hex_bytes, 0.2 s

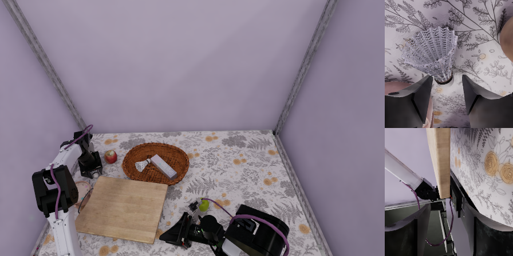R -108 800 221, -94 21 25, 21 98 -4, 51. L -510 865 536, -11 97 20, 90 1 44, 45. Camera 885, -1 71 71, 100 1 0

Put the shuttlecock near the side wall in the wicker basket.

8008008008008008006717FC8057F4800800800778
